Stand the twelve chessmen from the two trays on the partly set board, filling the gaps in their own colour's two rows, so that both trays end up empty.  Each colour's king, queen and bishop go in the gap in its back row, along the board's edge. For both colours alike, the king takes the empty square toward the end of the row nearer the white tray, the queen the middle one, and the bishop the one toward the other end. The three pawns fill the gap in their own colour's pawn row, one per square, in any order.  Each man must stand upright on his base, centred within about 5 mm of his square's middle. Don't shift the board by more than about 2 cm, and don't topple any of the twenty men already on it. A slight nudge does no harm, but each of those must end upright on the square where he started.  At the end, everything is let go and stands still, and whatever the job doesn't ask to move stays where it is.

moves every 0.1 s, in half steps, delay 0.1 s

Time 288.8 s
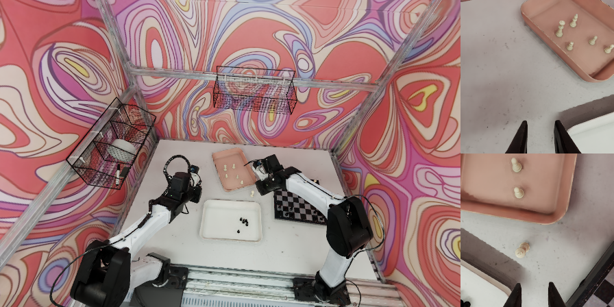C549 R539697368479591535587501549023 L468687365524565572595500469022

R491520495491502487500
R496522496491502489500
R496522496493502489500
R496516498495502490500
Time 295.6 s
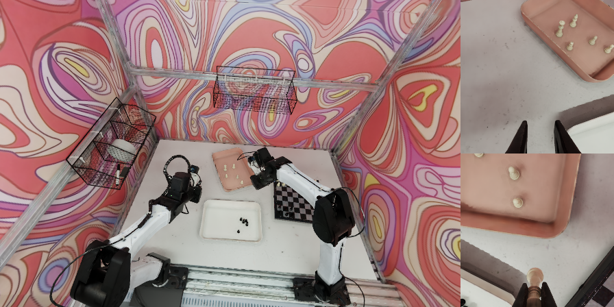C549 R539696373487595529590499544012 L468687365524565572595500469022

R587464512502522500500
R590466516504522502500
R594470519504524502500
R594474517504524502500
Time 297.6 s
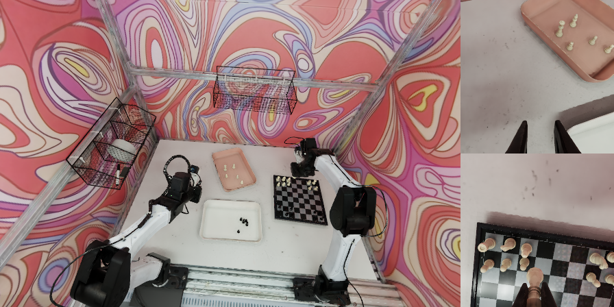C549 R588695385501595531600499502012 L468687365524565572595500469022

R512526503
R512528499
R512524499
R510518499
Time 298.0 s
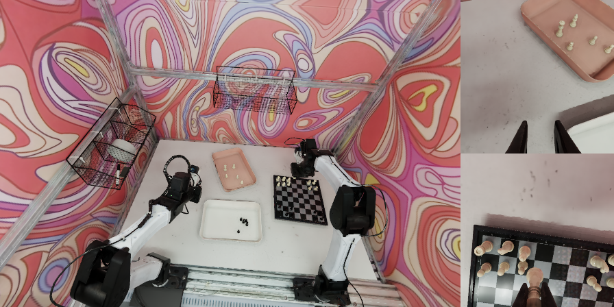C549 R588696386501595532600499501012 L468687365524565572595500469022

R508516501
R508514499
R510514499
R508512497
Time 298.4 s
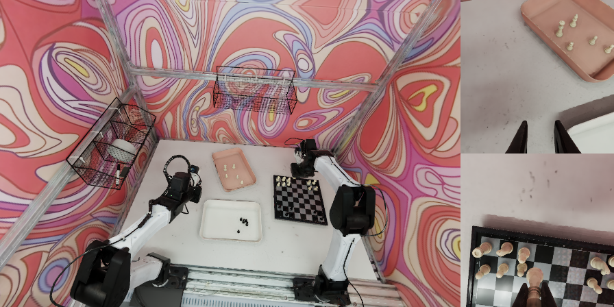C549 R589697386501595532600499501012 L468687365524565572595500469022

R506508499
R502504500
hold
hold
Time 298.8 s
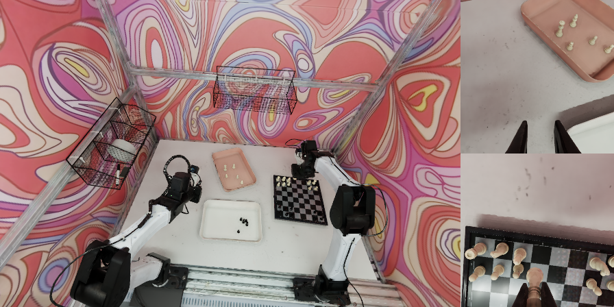C549 R590698386501595532600499500012 L468687365524565572595500469022

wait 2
R507510505
R511522513
R511520513
R509522511
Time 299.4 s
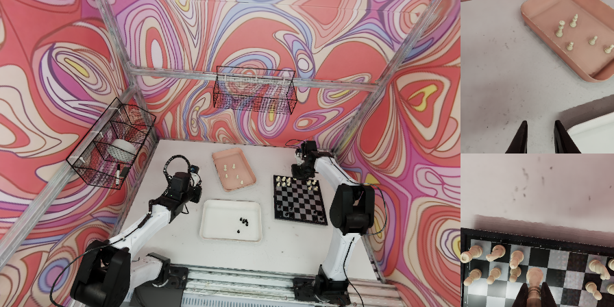C549 R591701386502595531600498500012 L468687365524565572595500469022

R503516512
R501516512
R501516508
R500518504
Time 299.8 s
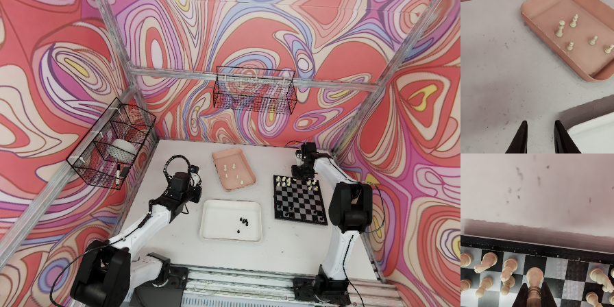C549 R592704388502595531600498500012 L468687365524565572595500469022

R500516504
R500516504
R500512504
R500512504
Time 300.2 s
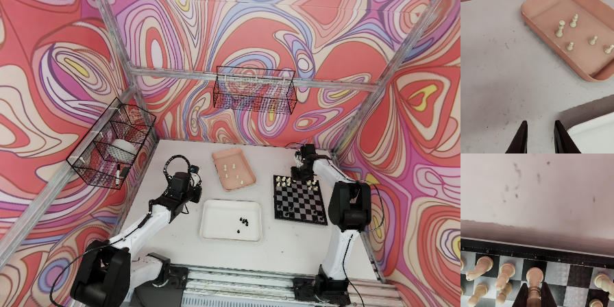C549 R592707388502595531600498500012 L468687365524565572595500469022

R500510504
R498508502
R498506502
hold
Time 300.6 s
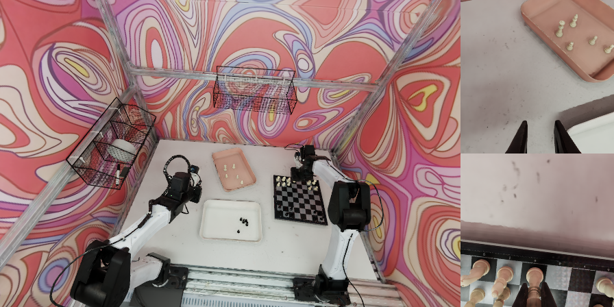C549 R592708388502595532600498500012 L468687365524565572595500469022

hold
hold
hold
R498500500500500502514
R498500500500500502510
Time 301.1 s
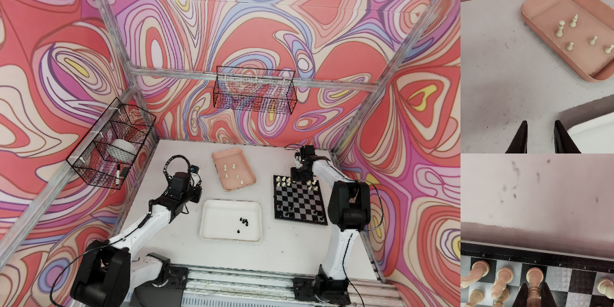C549 R592708388502595532600498500014 L468687365524565572595500469022

R498500500500500502505
hold
hold
hold
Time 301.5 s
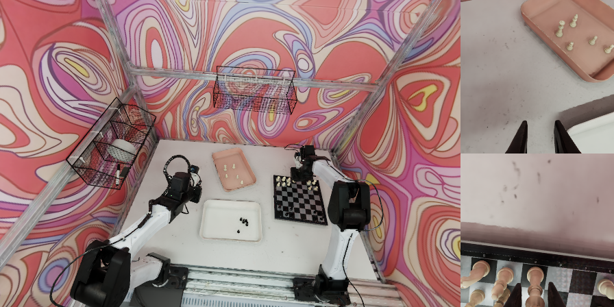C549 R592708388502595532600498500022 L468687365524565572595500469022

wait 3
R500486500
R500472500
R500452500
R500434502
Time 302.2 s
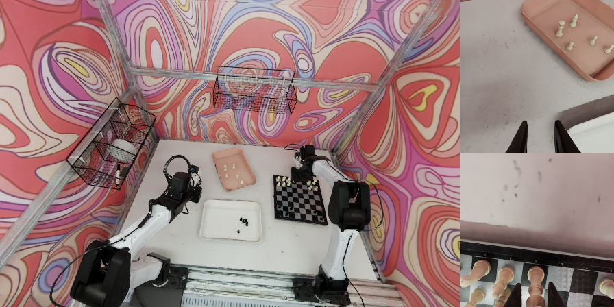C549 R592708388501595531600499500022 L468687365524565572595500469022

R510408495504504500500
R516394482502508500500
R536406454502514500500
R549414439504520498500
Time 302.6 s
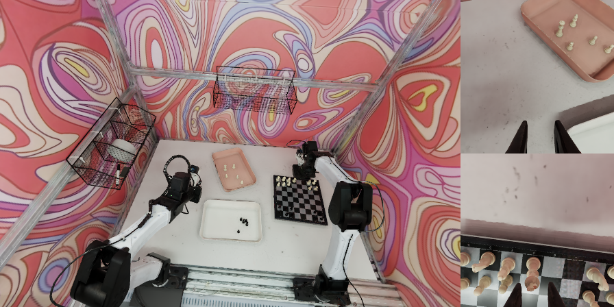C549 R593702387501596530600499499022 L468687365524565572595500469022

R556432431506522497500
R559458424502524498500
R559478424502524498500
R561482426502526498500
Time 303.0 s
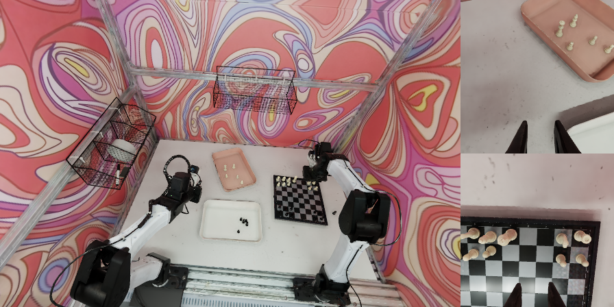C549 R602695377504595530599500489022 L468687365524565572595500469022

R542476454506520497500
R543470462510520495500
R548472457512520495500
R559478440508524495500
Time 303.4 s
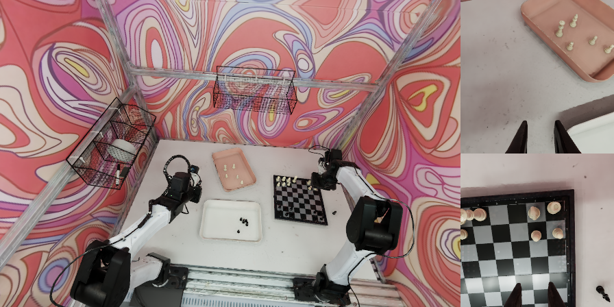C549 R609696367506596527598500479022 L468687365524565572595500469022

R550474457508520495500
R547476462509518493500
R546482456507518493500
R555486439505522493500
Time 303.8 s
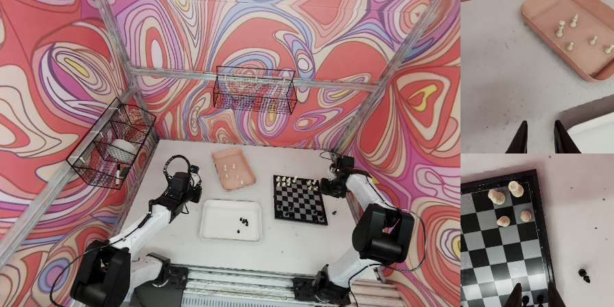C549 R617696359509596527595500469022 L468687365524565572595500469022

R548480457507518493500
R544486460507516493500
R541496464507514493500
R540504458505514493500
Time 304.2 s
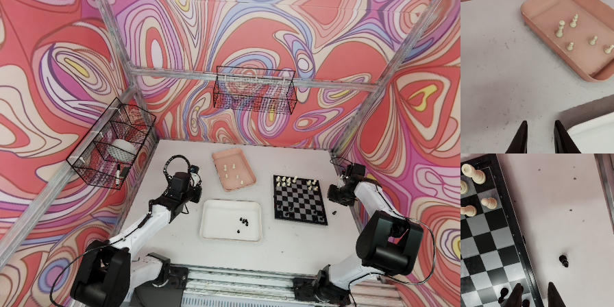C549 R624698351512596526591500459022 L468687365524565572595500469022

R535496469505512493500
R527496483507508493500
R517498492507504493500
R515502493507502493500
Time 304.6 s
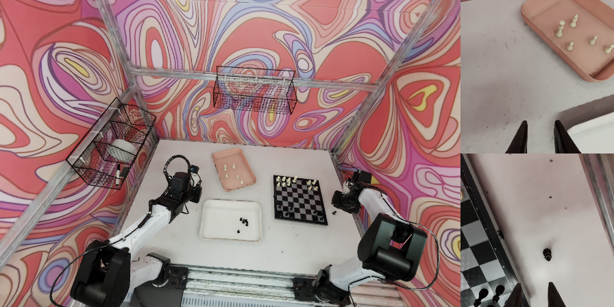C549 R628701345513596525588500453022 L468687365524565572595500469022

R513500493507502493500
R514496497507502493500
R512490499507500493500
R510488503507500493500
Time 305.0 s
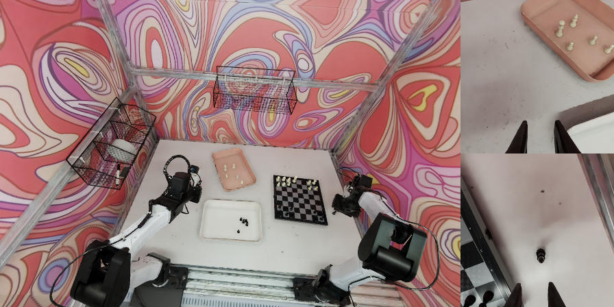C549 R630705343514596525587500451022 L468687365524565572595500469022

R506492501505500493500
R504498502505500493500
R504498500503500494500
R504492502503500494500
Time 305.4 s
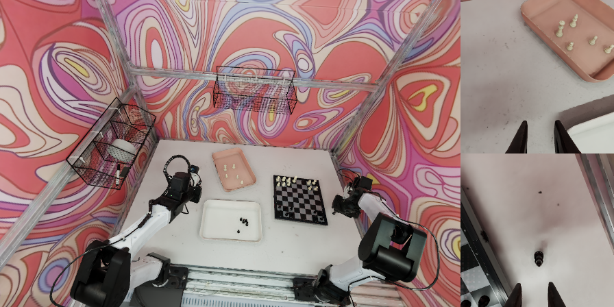C549 R630706343515596526587500451022 L468687365524565572595500469022

R506488503503500494500
R504486504504500496500
R504488502
R502488502
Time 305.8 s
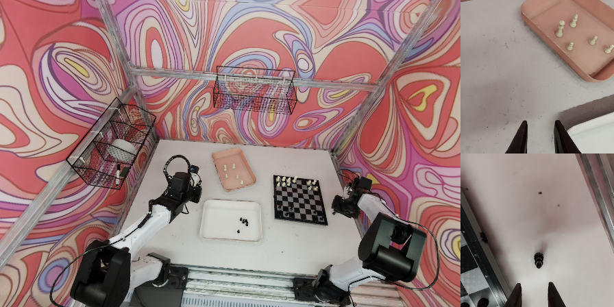C549 R631707343515595526587500451022 L468687365524565572595500469022

R502488502
R502488502
R502490502
R502494500
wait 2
